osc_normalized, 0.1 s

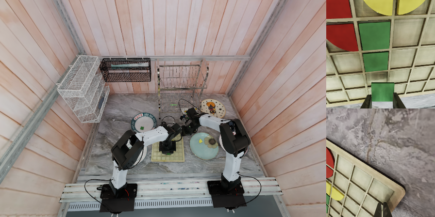R 335 -92 19, -2 46 -89, 31 -84 -44, 2. L 198 14 35, -18 -11 -98, -5 -99 12, 23. Camera -107 68 892, 62 -3 -78, -3 -100 1

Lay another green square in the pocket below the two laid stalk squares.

[0.000, 0.000, 0.000, 0.000, 0.000, 0.000, 0.98, 0.002, -0.001, 0.002, 0.000, 0.000, 0.000, 0.72]
